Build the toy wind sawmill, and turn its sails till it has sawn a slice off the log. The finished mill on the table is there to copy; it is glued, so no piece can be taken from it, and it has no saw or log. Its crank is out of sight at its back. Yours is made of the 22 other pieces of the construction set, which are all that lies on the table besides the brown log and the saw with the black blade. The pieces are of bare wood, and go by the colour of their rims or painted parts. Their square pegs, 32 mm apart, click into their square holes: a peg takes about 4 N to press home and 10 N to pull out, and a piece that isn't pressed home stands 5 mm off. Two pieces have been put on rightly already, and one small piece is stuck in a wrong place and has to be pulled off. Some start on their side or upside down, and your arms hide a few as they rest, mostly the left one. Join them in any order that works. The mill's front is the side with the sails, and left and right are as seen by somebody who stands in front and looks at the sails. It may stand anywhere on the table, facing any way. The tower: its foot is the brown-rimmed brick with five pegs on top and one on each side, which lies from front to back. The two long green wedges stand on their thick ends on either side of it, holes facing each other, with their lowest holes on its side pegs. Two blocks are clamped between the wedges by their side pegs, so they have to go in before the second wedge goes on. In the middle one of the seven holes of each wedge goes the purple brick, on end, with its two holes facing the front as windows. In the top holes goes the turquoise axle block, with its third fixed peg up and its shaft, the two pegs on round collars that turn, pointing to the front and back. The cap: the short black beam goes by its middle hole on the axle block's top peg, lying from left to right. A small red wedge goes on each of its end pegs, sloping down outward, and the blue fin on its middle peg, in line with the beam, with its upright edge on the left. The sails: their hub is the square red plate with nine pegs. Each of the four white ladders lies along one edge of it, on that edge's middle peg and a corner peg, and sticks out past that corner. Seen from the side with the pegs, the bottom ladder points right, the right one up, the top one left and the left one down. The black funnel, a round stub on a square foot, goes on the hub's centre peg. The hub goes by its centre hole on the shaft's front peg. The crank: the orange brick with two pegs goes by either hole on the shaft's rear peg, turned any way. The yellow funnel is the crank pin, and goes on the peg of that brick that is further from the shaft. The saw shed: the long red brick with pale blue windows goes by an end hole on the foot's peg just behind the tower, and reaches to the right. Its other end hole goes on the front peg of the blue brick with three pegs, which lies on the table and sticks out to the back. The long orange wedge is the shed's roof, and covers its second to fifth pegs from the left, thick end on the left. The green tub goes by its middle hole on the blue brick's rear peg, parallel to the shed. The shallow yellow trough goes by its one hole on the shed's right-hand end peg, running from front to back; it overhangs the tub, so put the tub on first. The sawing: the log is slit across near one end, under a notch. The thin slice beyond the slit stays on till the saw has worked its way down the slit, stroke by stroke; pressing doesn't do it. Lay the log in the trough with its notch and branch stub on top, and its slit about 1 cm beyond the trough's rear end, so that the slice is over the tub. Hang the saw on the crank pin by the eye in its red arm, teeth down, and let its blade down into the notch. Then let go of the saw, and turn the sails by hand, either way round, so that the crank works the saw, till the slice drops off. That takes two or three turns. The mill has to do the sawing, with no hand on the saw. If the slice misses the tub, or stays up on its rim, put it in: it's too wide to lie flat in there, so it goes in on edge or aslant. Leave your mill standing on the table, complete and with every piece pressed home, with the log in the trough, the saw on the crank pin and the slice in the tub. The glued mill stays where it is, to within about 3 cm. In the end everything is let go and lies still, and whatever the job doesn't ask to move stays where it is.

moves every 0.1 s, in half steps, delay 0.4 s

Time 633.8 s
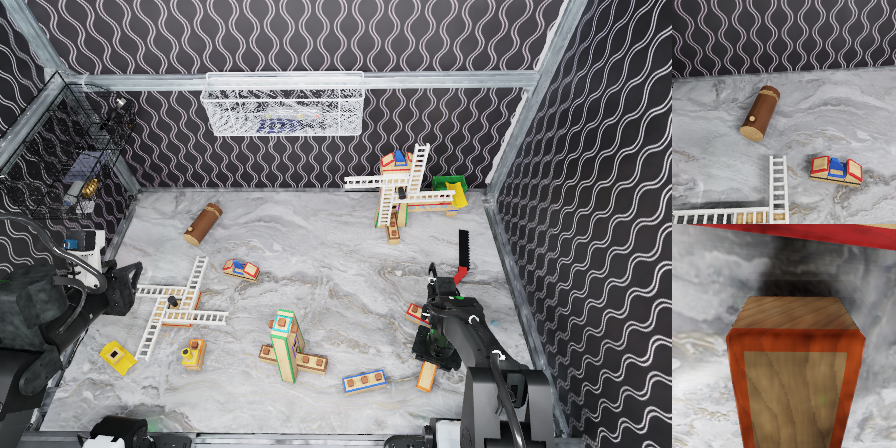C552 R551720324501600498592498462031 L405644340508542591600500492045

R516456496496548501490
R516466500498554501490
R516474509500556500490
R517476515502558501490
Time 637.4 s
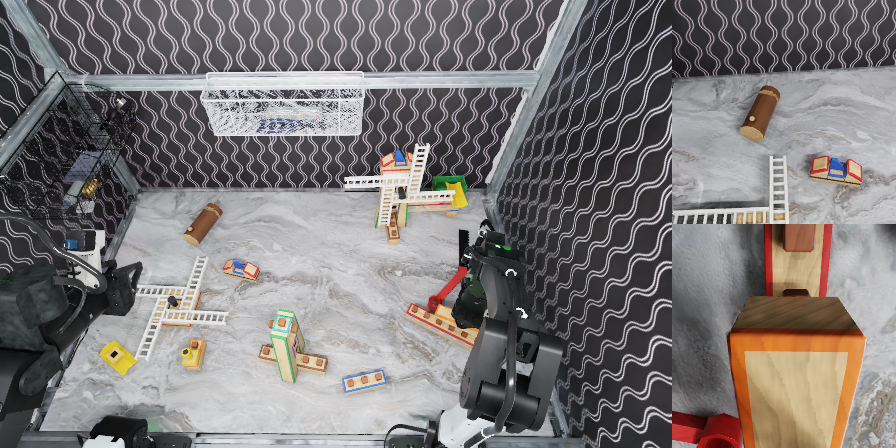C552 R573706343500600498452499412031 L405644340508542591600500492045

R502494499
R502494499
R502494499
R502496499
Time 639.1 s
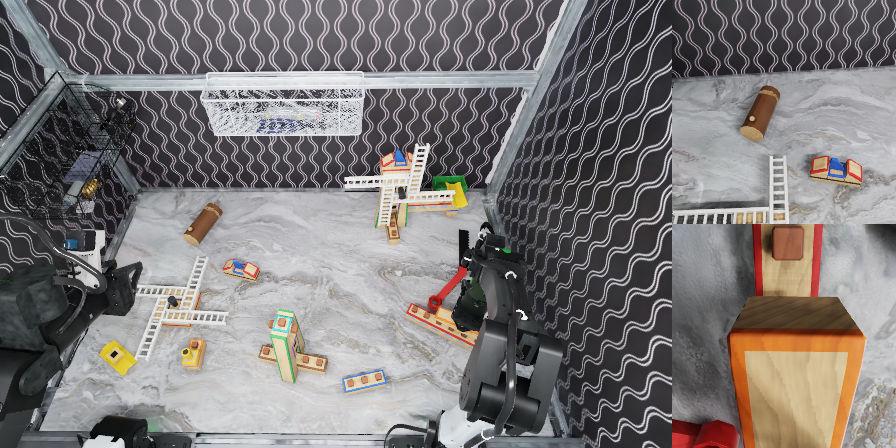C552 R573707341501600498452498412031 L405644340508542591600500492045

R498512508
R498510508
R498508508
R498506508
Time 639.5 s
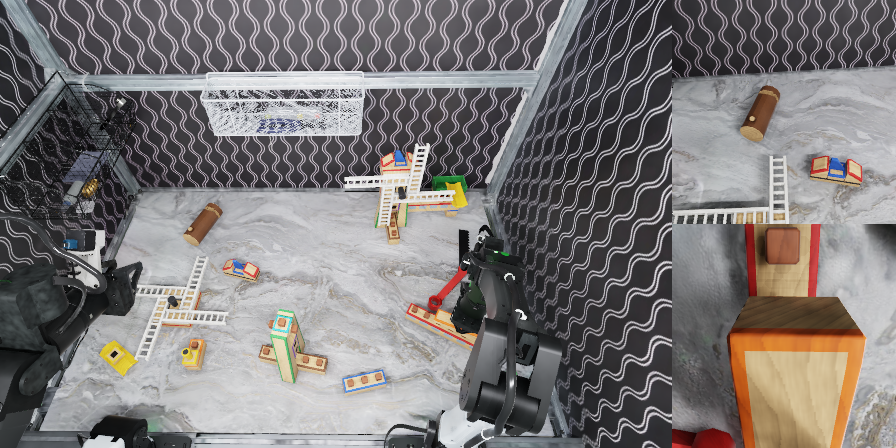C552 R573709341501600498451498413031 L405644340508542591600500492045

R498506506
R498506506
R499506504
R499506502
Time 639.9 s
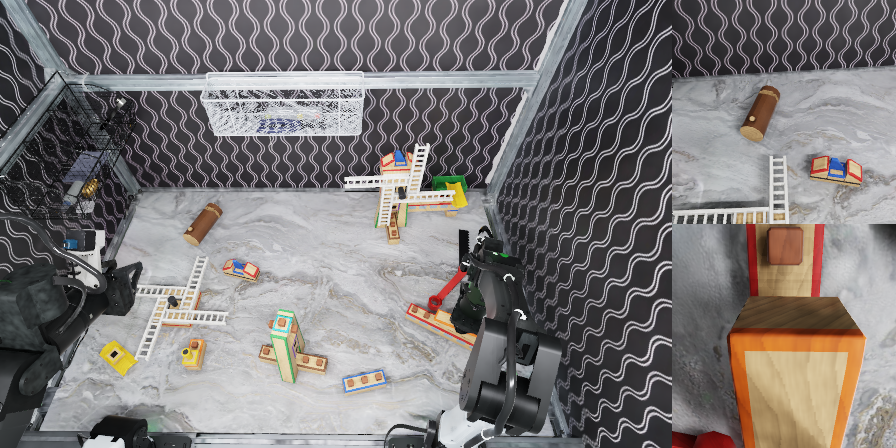C552 R573710341501600498451499413031 L405644340508542591600500492045

R498504501
R498504499
R498504499
hold
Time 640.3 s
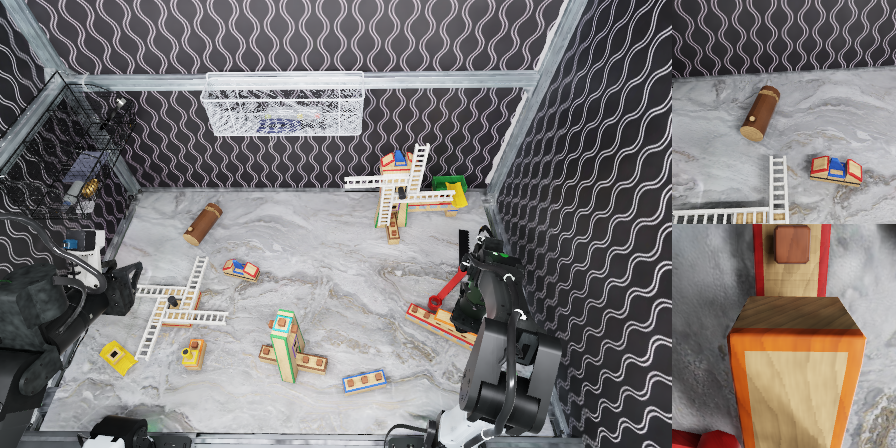C552 R573710342501600499451500413031 L405644340508542591600500492045

hold
hold
hold
R498502499
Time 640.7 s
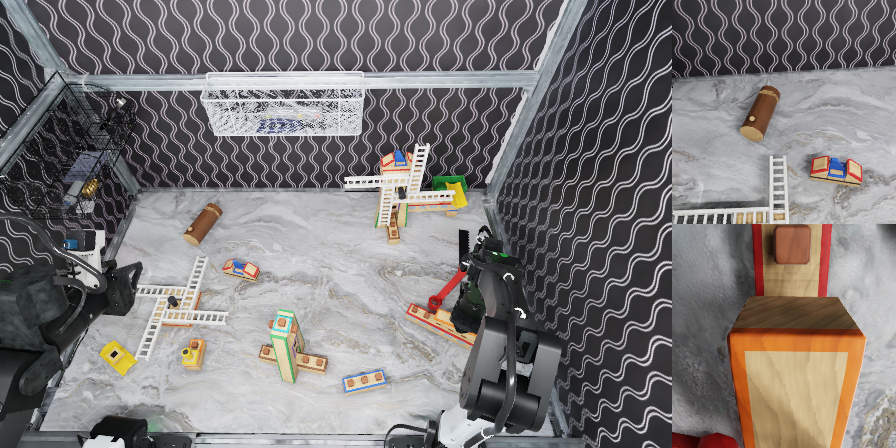C552 R573710342501600499451499413031 L405644340508542591600500492045

R498502501
R498504501
R499506502
R500506500
R500506500
R500506500
R500506500
R500506500
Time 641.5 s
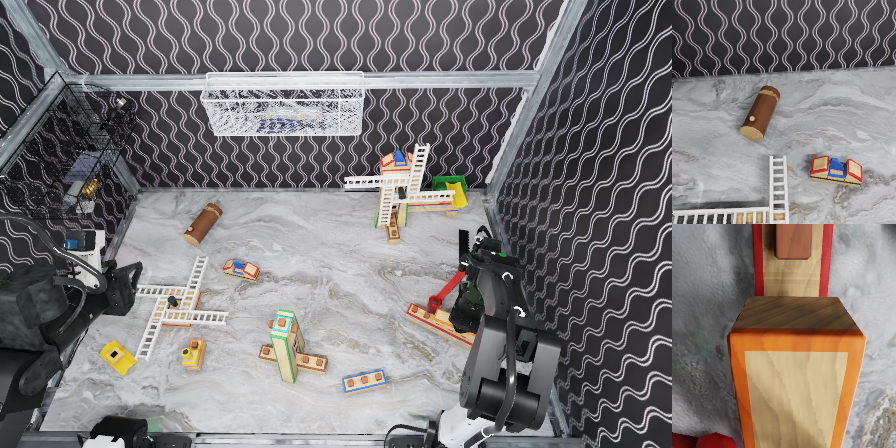C552 R573711342501600498451499413031 L405644340508542591600500492045

R500506500
R500506500
R500506500
R500506500
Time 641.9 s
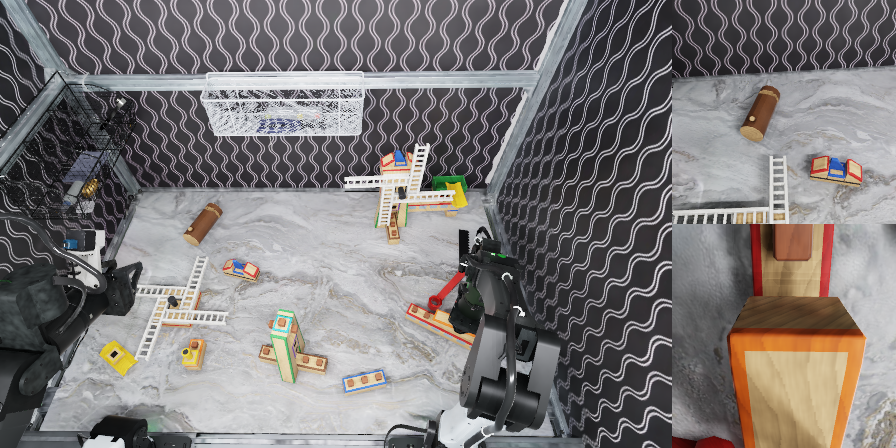C552 R573712342501600498451499413031 L405644340508542591600500492045

R499506502
R501506502
R499506502
R500506500
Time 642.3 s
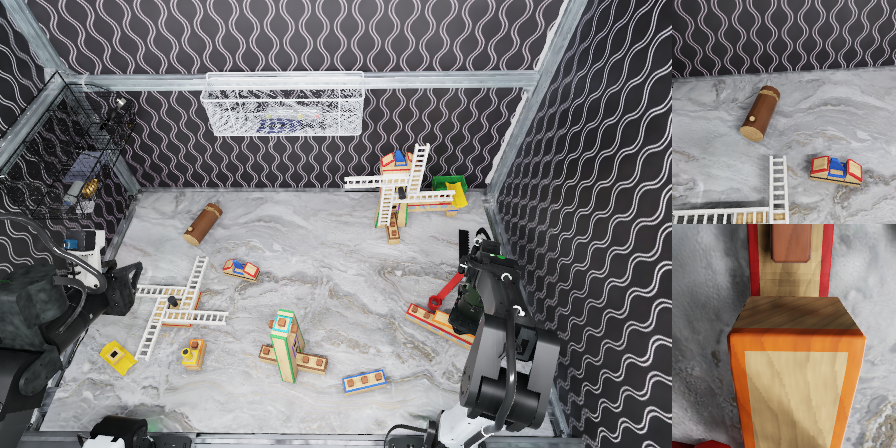C552 R573712342501600498451499413031 L405644340508542591600500492045

R500508500
R500508500
R500508500
R500506500
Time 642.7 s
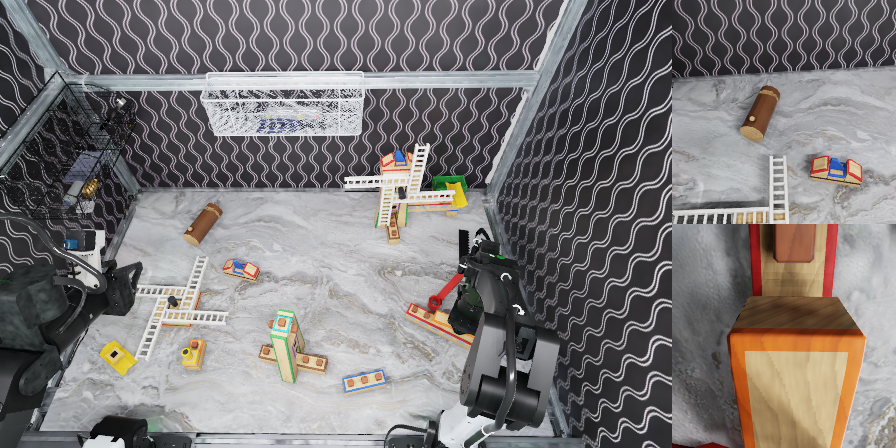C552 R573713342501600498451499413031 L405644340508542591600500492045

R500506500
R500506500
R498506499
R498506499
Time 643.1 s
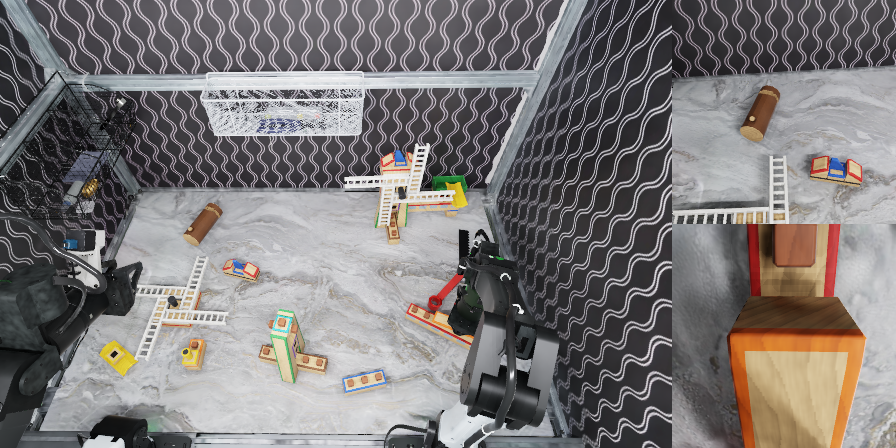C552 R573714342501600498451499413031 L405644340508542591600500492045

R500504500
R498504499
R498504499
R500504500
R498504499
R500504500
R498504499
R500504500
R498504499
hold
R498504499
R498504499
R499506498498498501490
R499510496
R497512495
R496514493495500503490
R496516491
R497518489493500502490
R495520488493500502490
R495524486493500504490
R494526484491500504490
R494528482491500504490
R493528480489500503490
R493532480488500505490
R493530480488500505490
R493530480488500505490
R493528480488500505490
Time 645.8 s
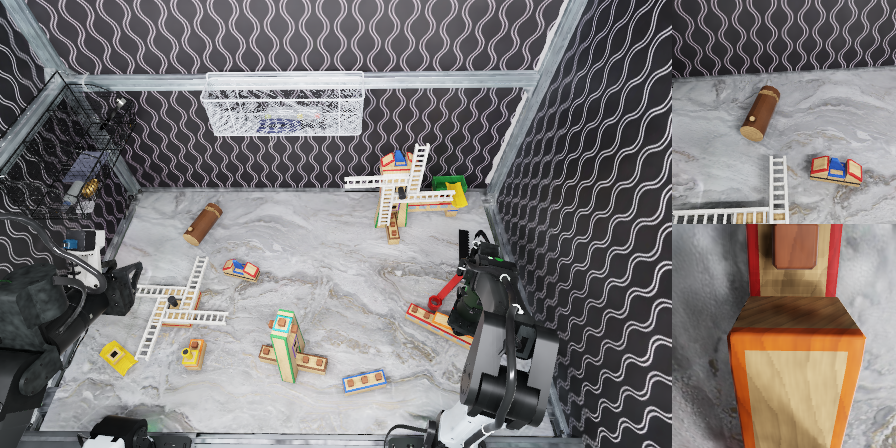C552 R573715342501600499451499413031 L405644340508542591600500492045

R493528480488500505490
R493528480488500505490
R493528480488500505490
R493528480488500505490
R493528480488500505490
R493528480488500505490
R493528480488500505490
R493528480488500505490
R493528480488500505490
R493528480488500505490
R493528480488500505490
R493530480488500505490
R493530480484500506490
R493528480481500509490
R493528480481504509490
R491526479483506508490
R491526479489506503490
R491526479490506497490
R492526477496504499490
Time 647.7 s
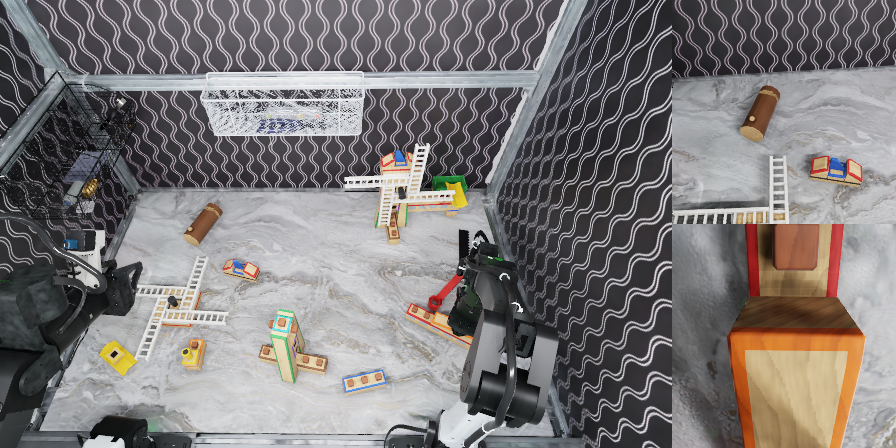C552 R573715342501600498451499413031 L405644340508542591600500492045

R494528478500500500490
R494524478499496502490
R493524480495494505490
R493524481489492510490
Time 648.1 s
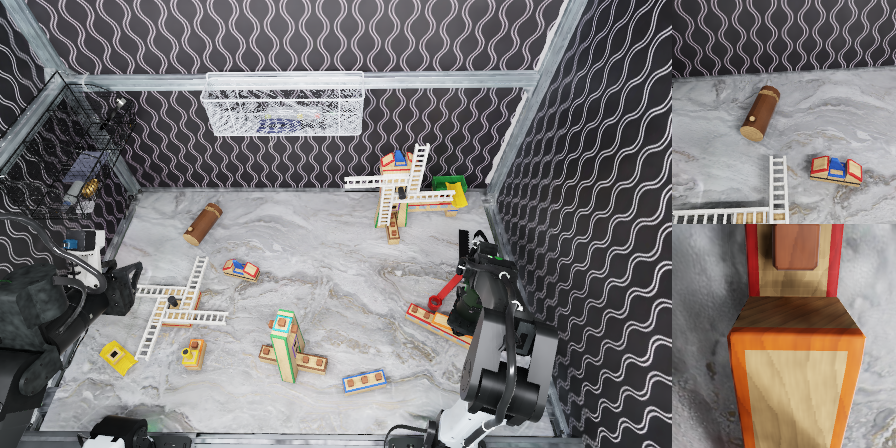C552 R573716342502600497451498413031 L405644340508542591600500492045

R493524481486494515490
R493524481484496512490
R491524481483500508490
R491522481486500507490
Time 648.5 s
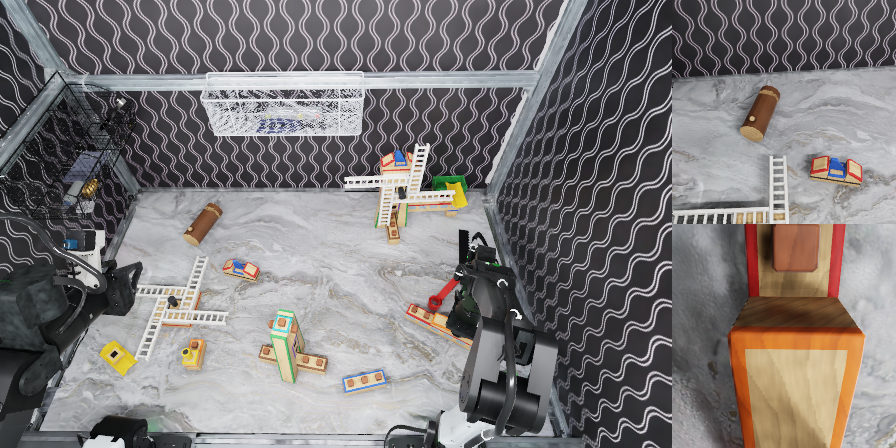C552 R573716342504600501451503413031 L405644340508542591600500492045

R491522481486500507490
R493522480486500507490
R493522480486500507490
R493522480486500507490
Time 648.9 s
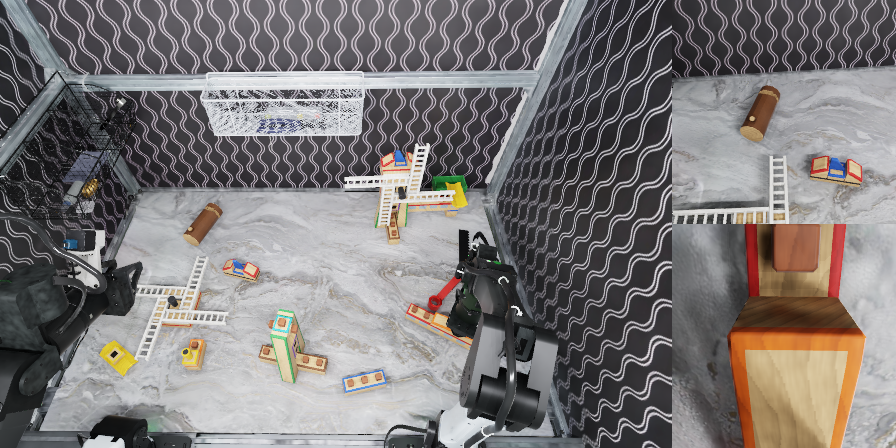C552 R573716342502600500451501413031 L405644340508542591600500492045

R493522480486500507490
R493522480486500507490
R493522480486500507490
R493522480488500507490
R493522480488500507490
R491522479488500507490
R491522481486500507490
R491522481488500507490
R494518484490500506490
R497512489493500504490
R498508493495500503490
R499502498500500500490
hold
R499504498
R501504496498500501515
R501504496498500501515
R501504496498500501514
hold
R501492502
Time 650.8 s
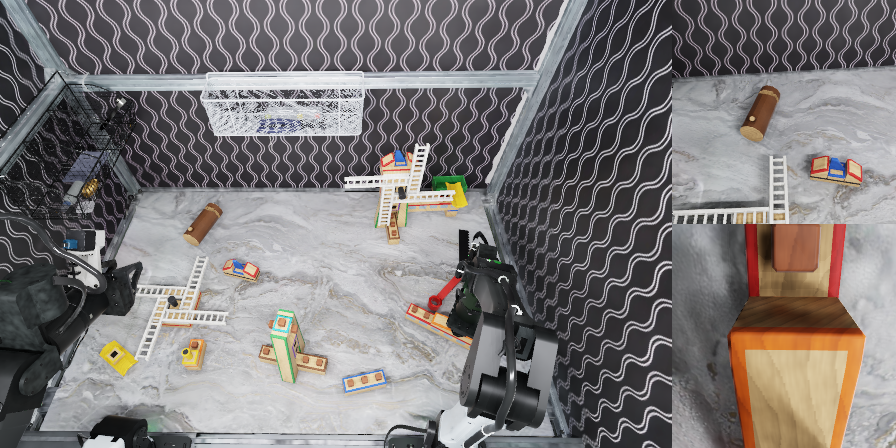C552 R573716342502600499451501413031 L405644340508542591600500492045

R501492502
R499488502
R500482500
R499476502
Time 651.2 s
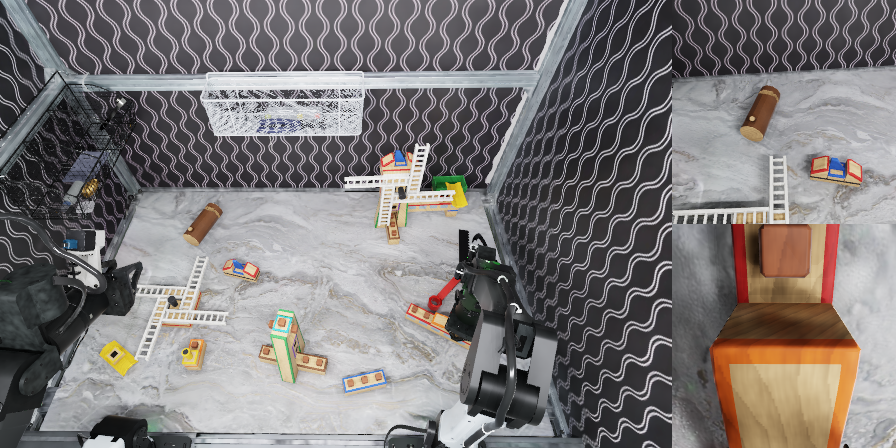C552 R573717341502600498451499413045 L405644340508542591600500492045

R499470502
R499466504
R499466502
R499464502
R499464502
R499462502
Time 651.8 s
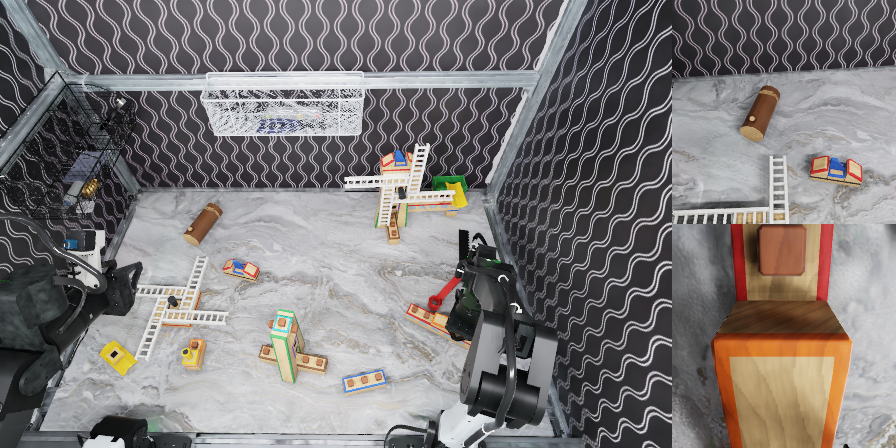C552 R573716341502600497451498413045 L405644340508542591600500492045

R499462502
R500462500
R498462499
R499456502
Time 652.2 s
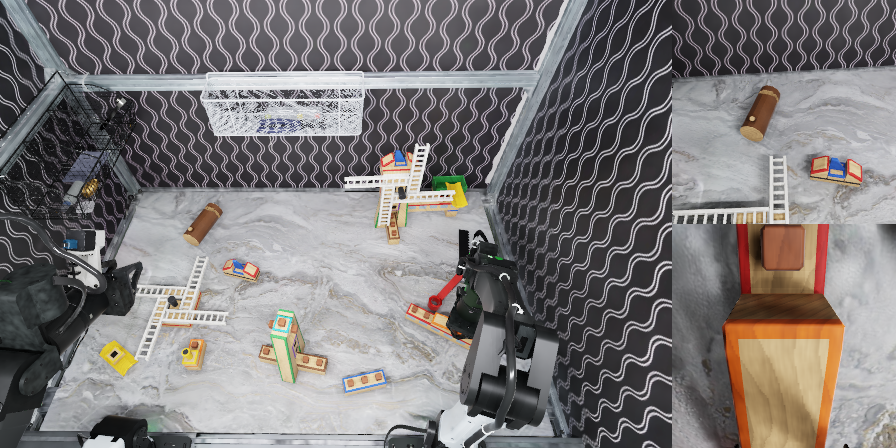C552 R573714341501600496451498413045 L405644340508542591600500492045

R499448504
R501454504
R500466500
R497476495
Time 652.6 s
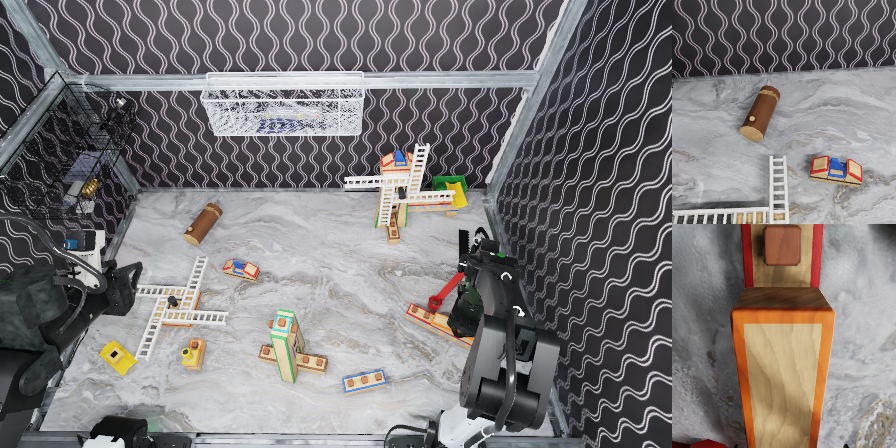C552 R573711341501600497451498413045 L405644340508542591600500492045

R497480495
R498480499
R500480500
R499482502
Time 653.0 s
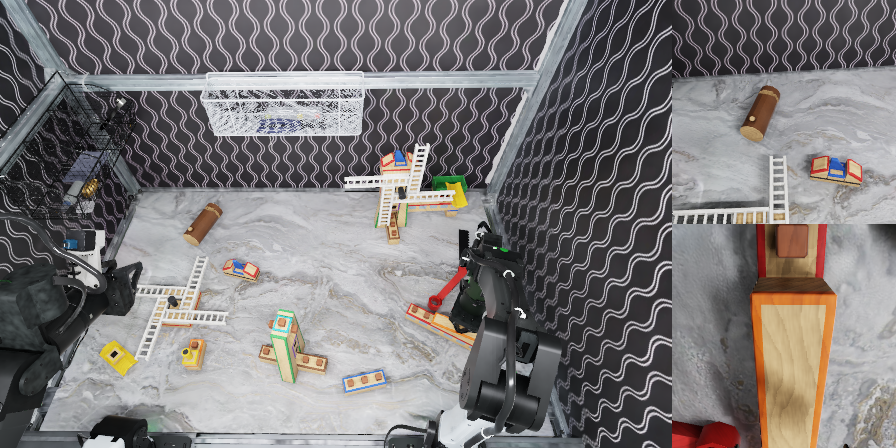C552 R573707342502600497451498413045 L405644340508542591600500492045

R499488502
R499496502
hold
hold
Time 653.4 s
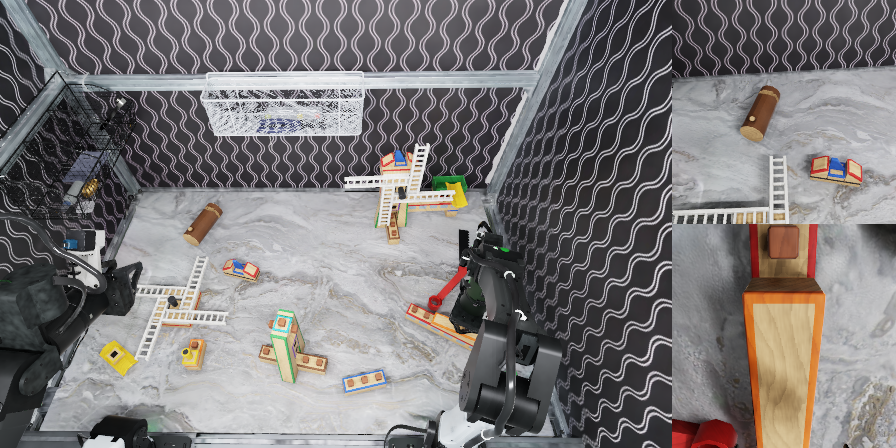C552 R573706341502600497451498413045 L405644340508542591600500492045

hold
R505488495500498500500
R509474488500494500500
R522474464500480500521
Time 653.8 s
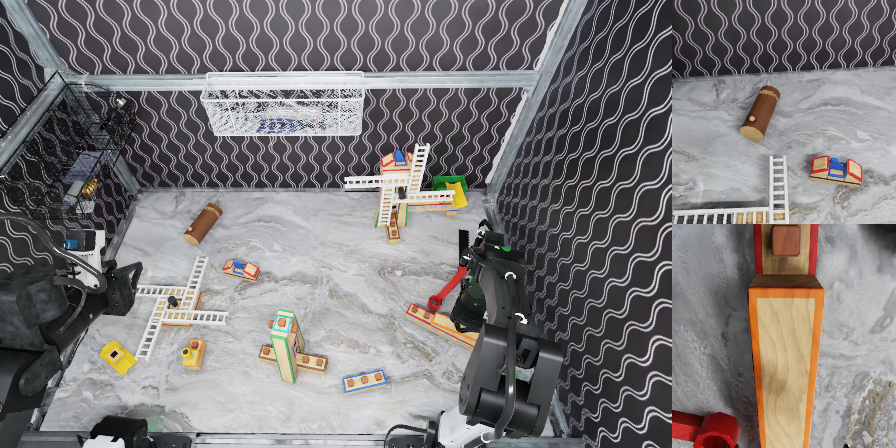C552 R573705341502600498451499413045 L405644340508542591600500492045

R534480443500470500521
R538492421498458499512
R533508407494450500500
R524518403491444502500
R521520406493442504500
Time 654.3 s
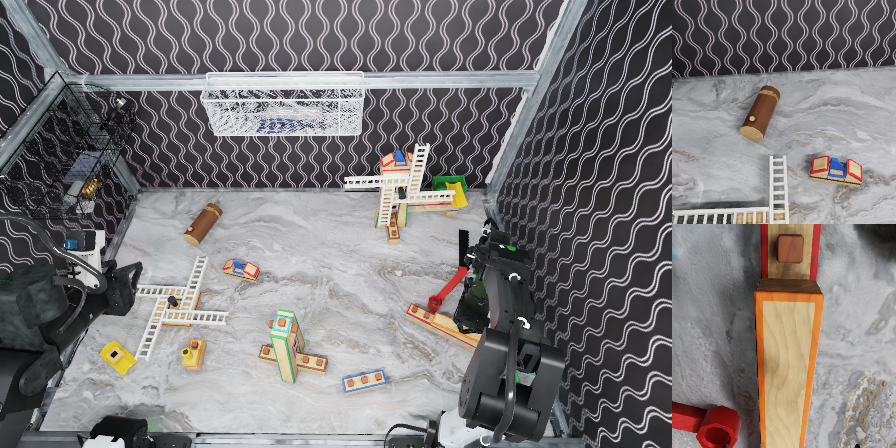C552 R575701340502600500455501411059 L405644340508542591600500492045

R513522412495442503500
R506524423495444503500
R500522444495454503500
R497526456497460503500
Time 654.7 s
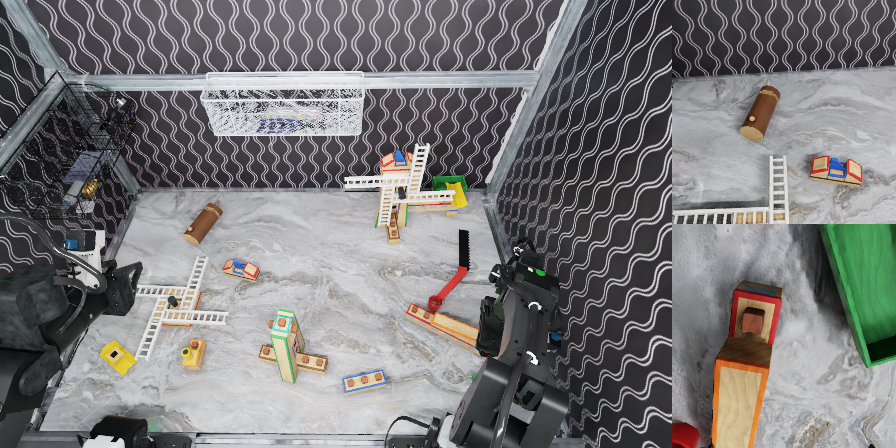C552 R581700327503600501472501404065 L405644340508542591600500492045

R497530466497468503500
R496532468497474503500
R501526480500480500500
R503526490502486501500
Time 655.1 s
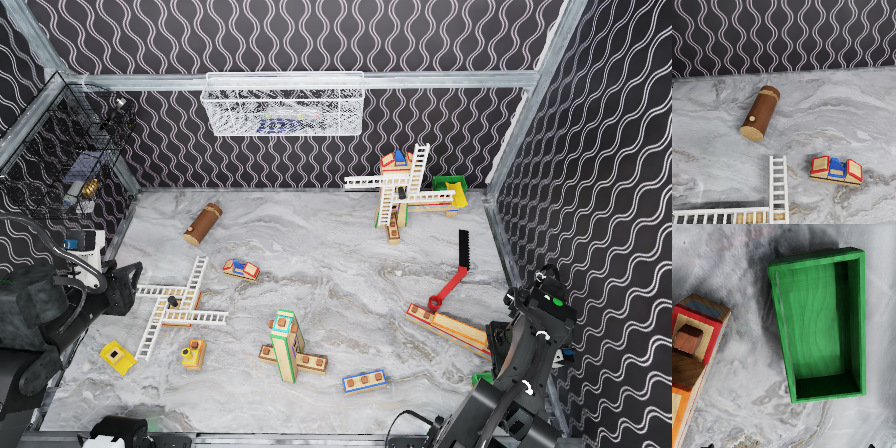C552 R583701317503600500491500400065 L405644340508542591600500492045

R503528497502492499500
R502530501
R504532501
R503532503
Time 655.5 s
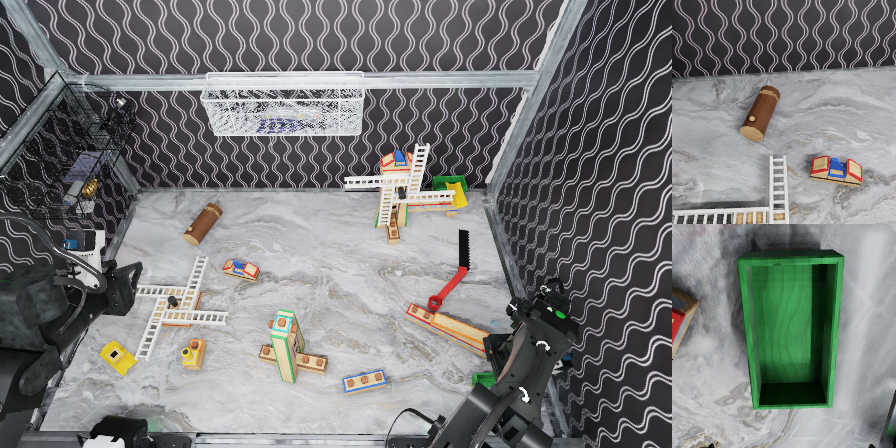C552 R582704311501600498504498400065 L405644340508542591600500492045

R503528503
R503522503
R503518503
R502516501
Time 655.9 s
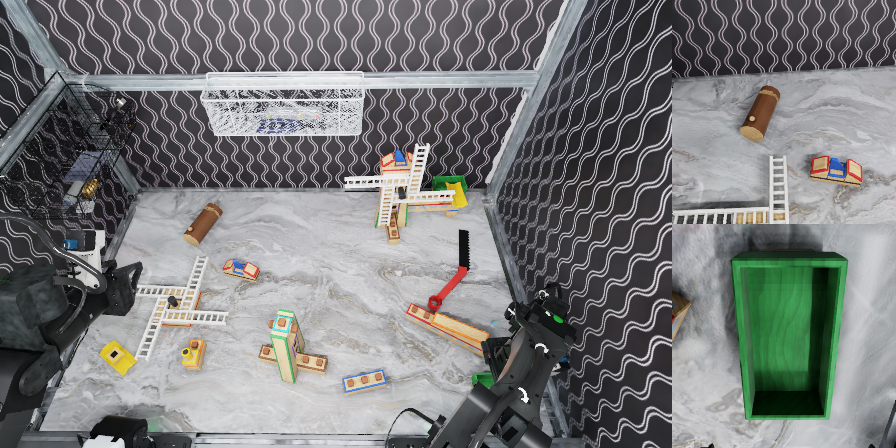C552 R582706311501600499507499400065 L405644340508542591600500492045

R500516500
R501516498
R501514498
R502508501
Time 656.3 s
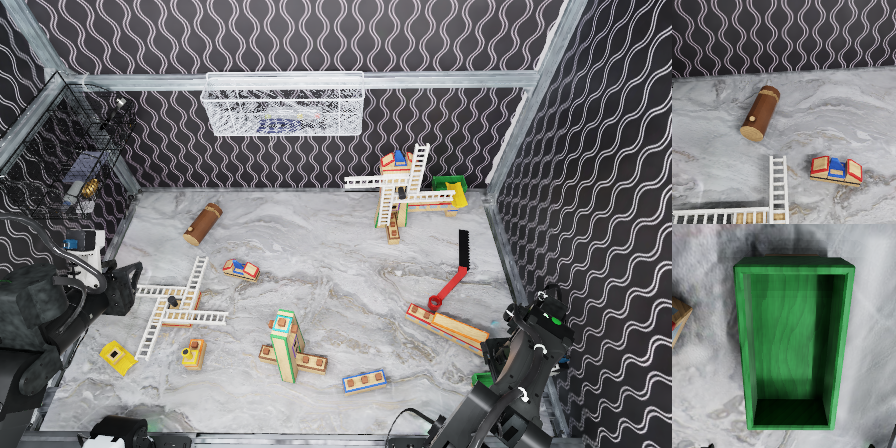C552 R582707311502600499507499400065 L405644340508542591600500492045

R502504501
hold
hold
hold
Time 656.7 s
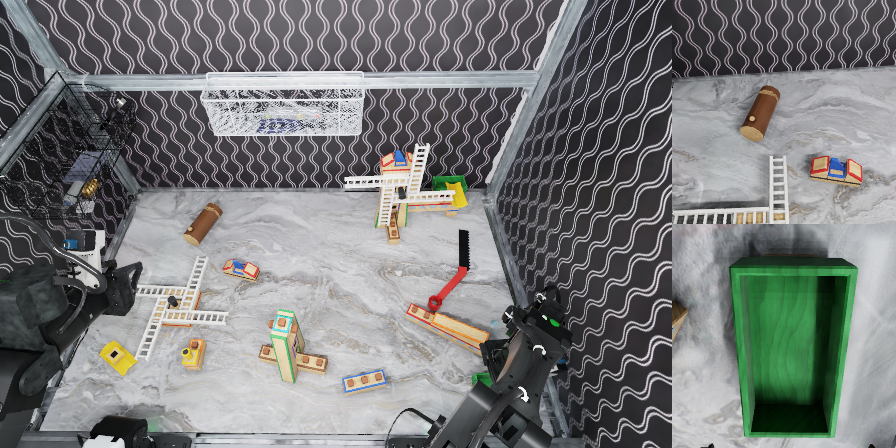C552 R582709311502600500507499400065 L405644340508542591600500492045

hold
R498508499
R500516500
R502522501
R503522503
R505522505
R503524505
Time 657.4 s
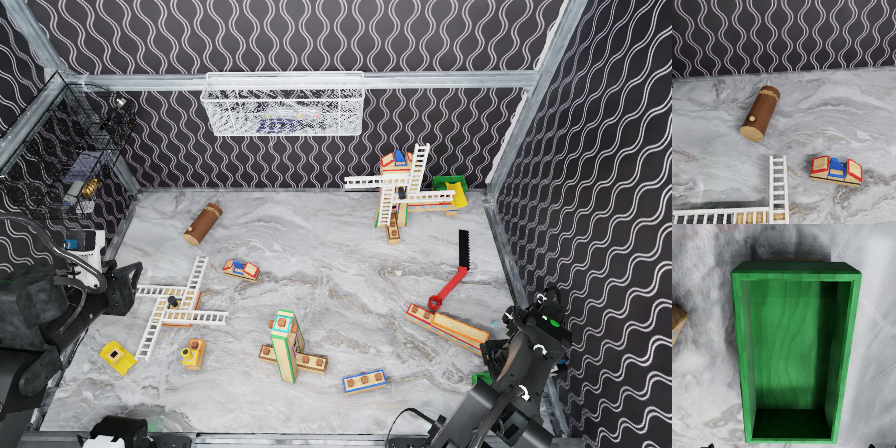C552 R582710311502600500507500400065 L405644340508542591600500492045

R503524503
R503524503
R505522505
R505522505
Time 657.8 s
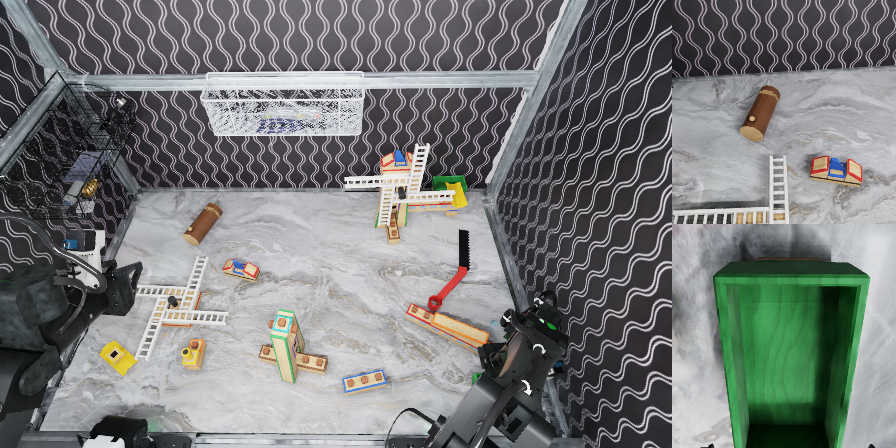C552 R582714311501600499507499400065 L405644340508542591600500492045

R503522505
R503520503
R503514505
R505512505
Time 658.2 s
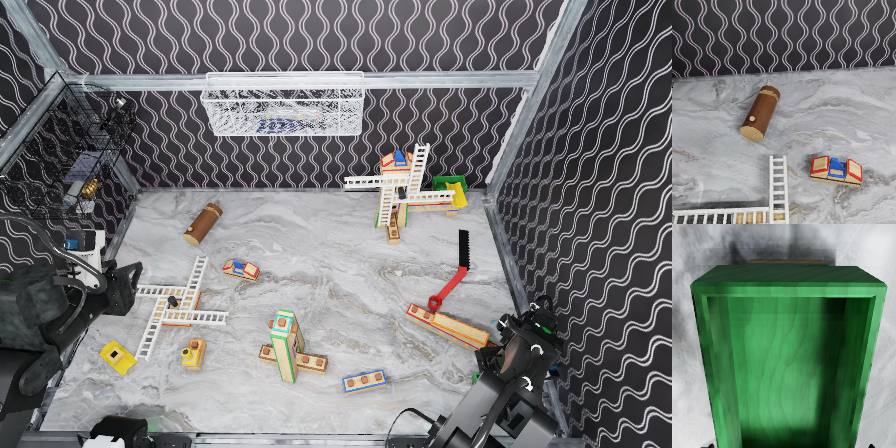C552 R582718310500600498507498400065 L405644340508542591600500492045

R503514505
R501518502
R500516500
R501512502
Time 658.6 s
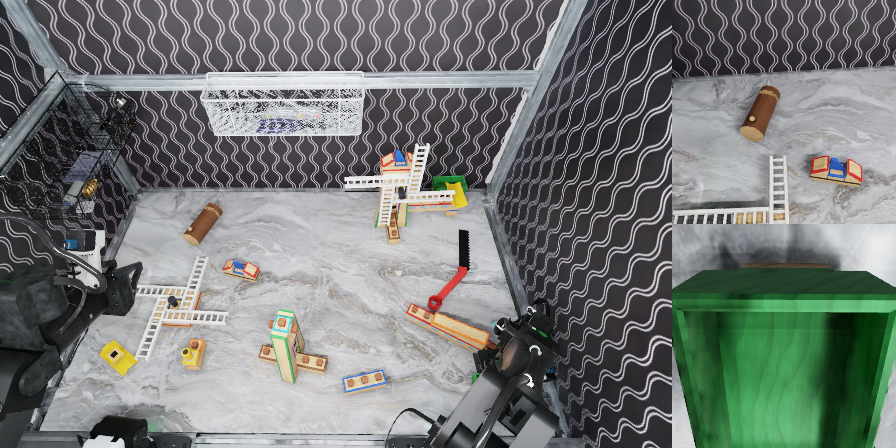C552 R581721310501600499507499400065 L405644340508542591600500492045

R503506505
R503502505
hold
hold
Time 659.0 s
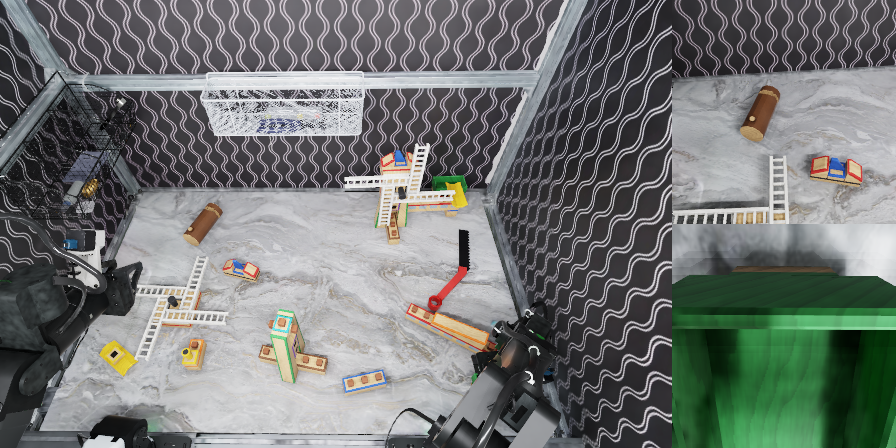C552 R581724310501600499507499400065 L405644340508542591600500492045

R500500500500500500460
R500500500500500500460
R500500500500500500460
R500500500500500500460
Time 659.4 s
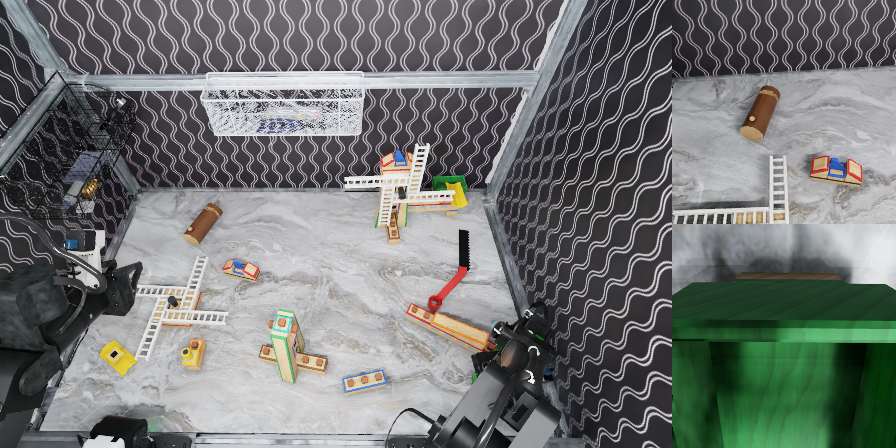C552 R582724310501600499507499400065 L405644340508542591600500492045

R500500500500500500460
hold
hold
hold
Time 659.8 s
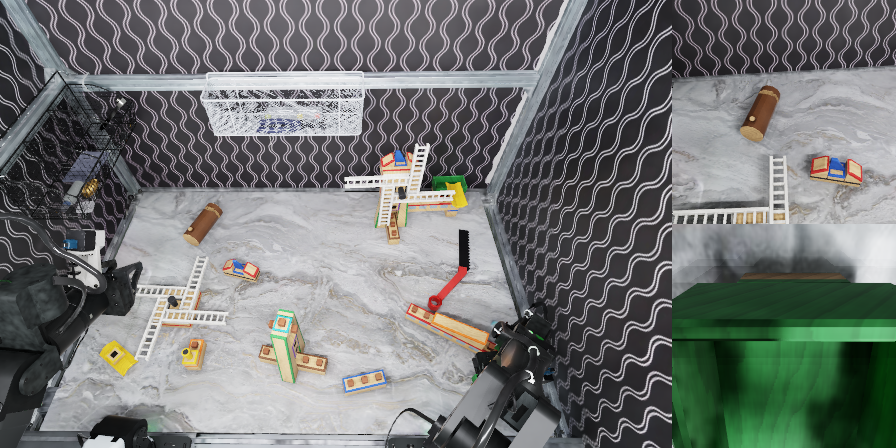C552 R582724311501600500507499400052 L405644340508542591600500492045

hold
R500486500 L520514495494504498500
R500472500 L541526492488506497500
R497452505500496500490 L562540484482510497500
R495434511500492500490 L566552478478508498500
R495426517502490499490 L556558478477504502500
R482426522501482498490 L550560474480502505500
R469430525498474501490 L550560470481502507500
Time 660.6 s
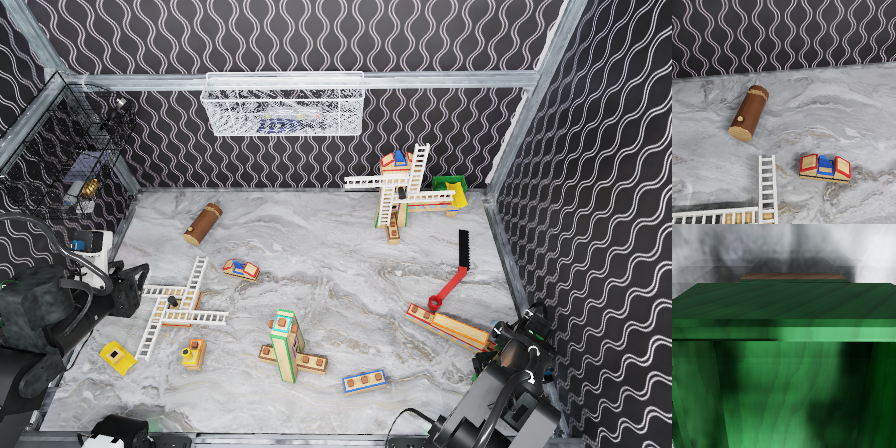C552 R581724310501600499507499400052 L410644339513543590599499486045

R459430528498470501490 L552558466485504510500
R473446517498480499490 L528542479489498510500
R470454513498480499490 L527540476493498511500
R466456512498478499490 L532538471495500511500
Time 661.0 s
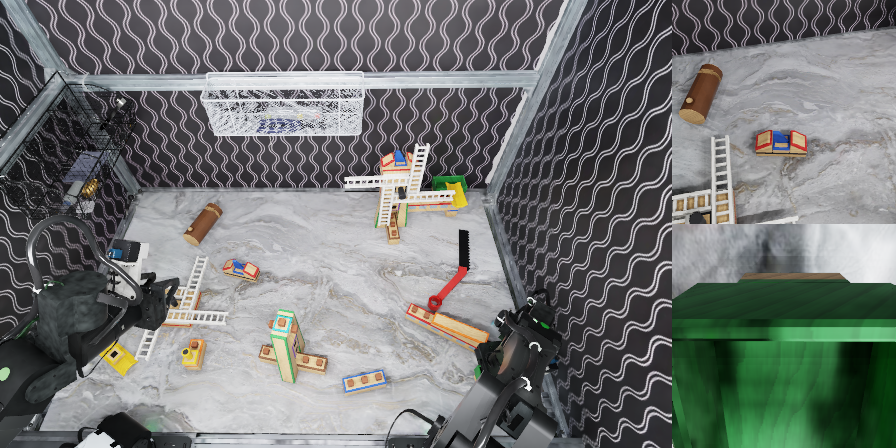C552 R580715313501600500513500401052 L423650335523550584597497475045

R459450522500470500490 L552542460496510514500
R474456518502478499490 L530536473497504512500
R473464516502480499490 L526534474501502513500
R465472513501476498490 L531532469505506514500
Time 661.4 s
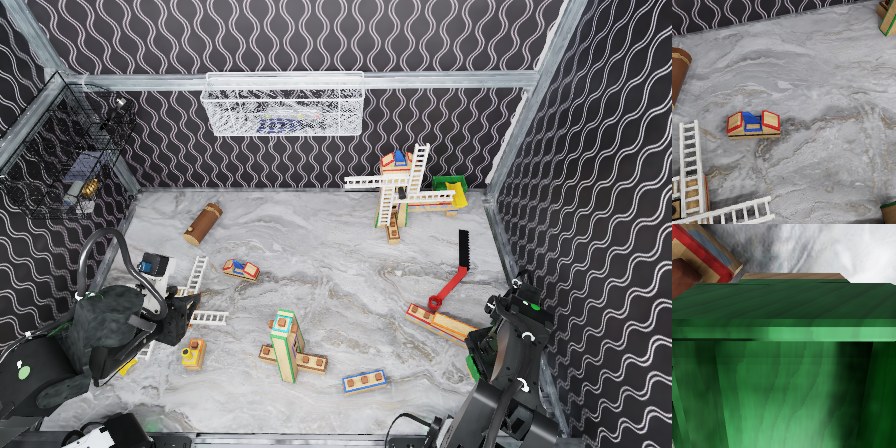C552 R575709317500600499526499404052 L432655330527554580595499469045

R456470519502470499490 L549534455507514514500
R469472516503478497490 L531530471505508514500
R472474513503480497490 L528526472508506510500
R467476514502478499490 L534522468510510509500
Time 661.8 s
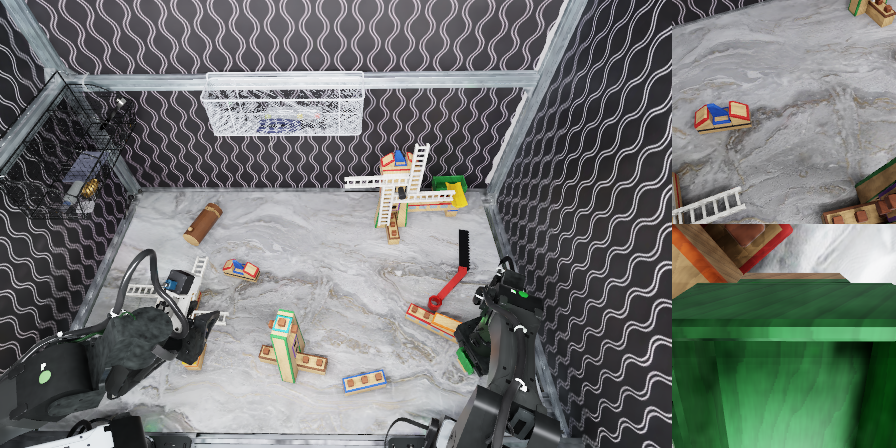C552 R569705320500600498538498408052 L441659324532555577591503460045

R458476518503472497490 L549528455512518509500
R471476515505480497490 L534520472509510506500
R470480513502478499490 L534524474509510506500
R466482510502476499490 L540526467509514505500
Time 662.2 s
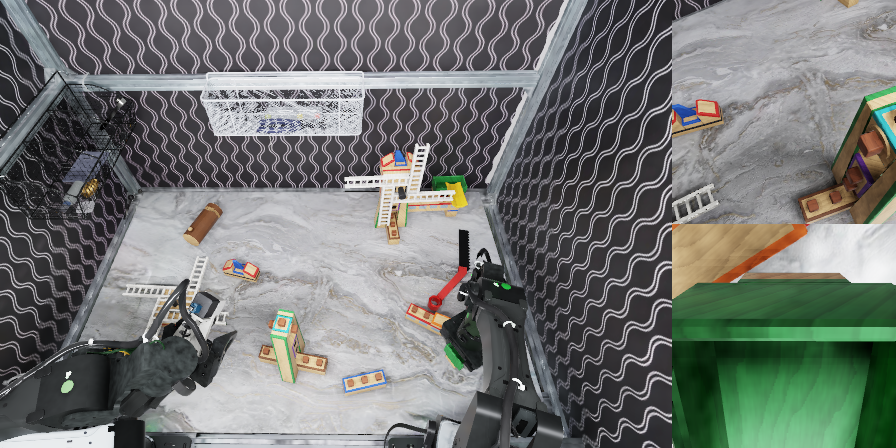C552 R564704322500600498549498413052 L448663318536556574587508451045

R455482513502472499490 L550532453511522507500
R449486511502468499490 L555536450511526507500
R447488511502468499490 L558538453511526507500
R450488507502470499490 L555538459508526508500
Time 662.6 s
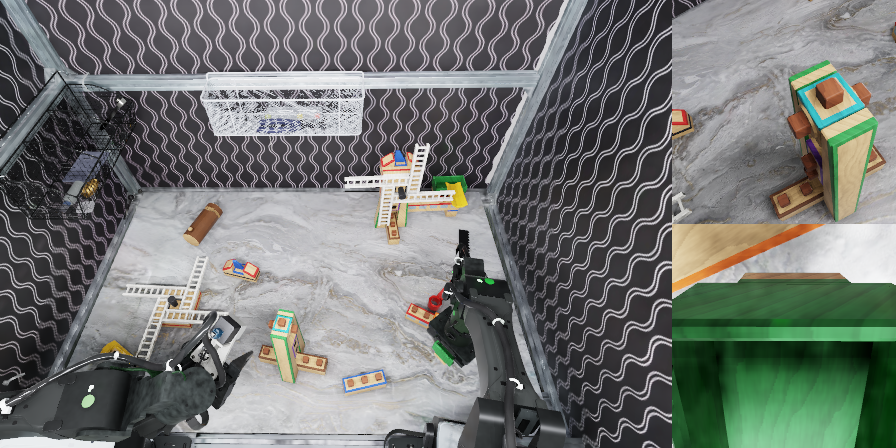C552 R557703324500600498561499420052 L456666311542556571580514442045

R448490507502468499490 L558542460508530508500
R447492506504468499490 L560546460506534508500
R451492505504470499490 L556546461506534508500
R445492504506468500490 L558552460506538510500
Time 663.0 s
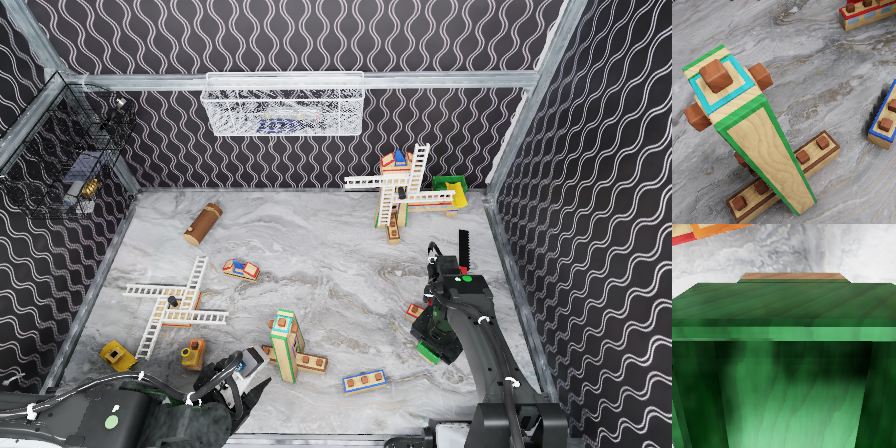C552 R547702324500600498575499434052 L466673301552555565568518429045

R440494500506464500490 L561554458504544509500
R452494502506472500490 L548544467504536507500
R447496496504470499490 L543548472505540505500
R442496491504466499490 L539550477505546503500
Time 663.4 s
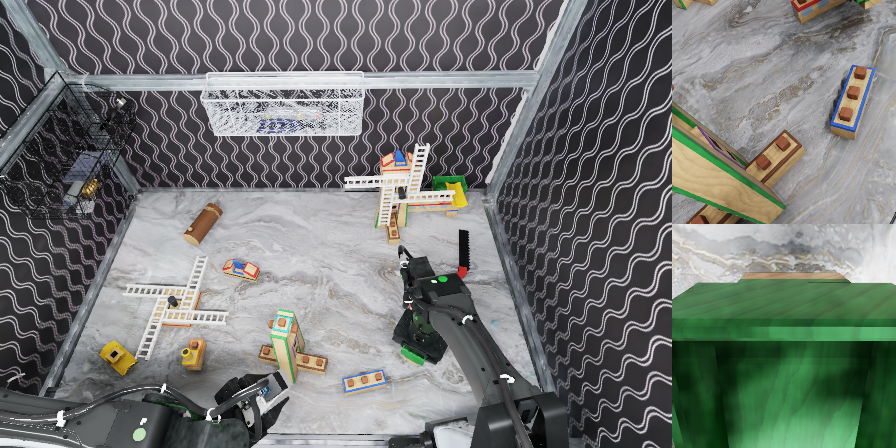C552 R538703323501600498586498449052 L474680295559557558556523421045

R430496481504456499490 L522562496507550504500
R426494476506454500490 L506564508509554505500
R431492473506456500490 L482548522510548501500
R435490470506458502490 L468524529510544494500
